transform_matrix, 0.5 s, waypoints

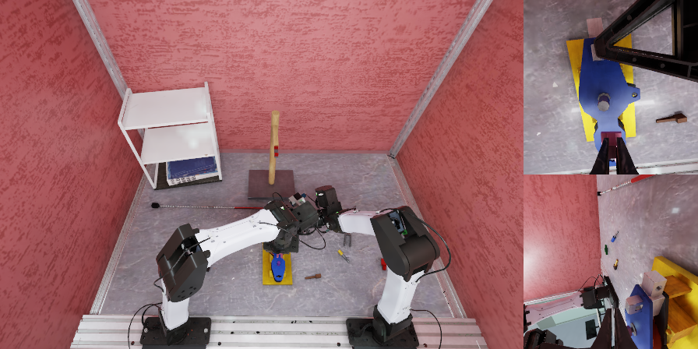R 305 -16 102, -8 95 -30, 1 -30 -95, 2. L 219 -6 121, 17 -4 -99, -9 -100 2, 7. Camera -116 57 901, 63 0 -77, 1 -100 1
right matrix: 0.997 0.008 -0.081 0.305 0.079 -0.298 0.951 -0.016 -0.017 -0.955 -0.298 0.102; gripper: 0.002
left matrix: 0.982 -0.093 0.166 0.219 -0.088 -0.995 -0.037 -0.006 0.168 0.022 -0.986 0.121; gripper: 0.007

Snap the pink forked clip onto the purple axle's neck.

right matrix: 0.995 0.027 -0.099 0.302 0.102 -0.268 0.958 -0.012 0.000 -0.963 -0.270 0.105
left matrix: 0.981 -0.005 0.193 0.224 -0.005 -1.000 0.003 -0.003 0.193 -0.004 -0.981 0.105; gripper: 0.000
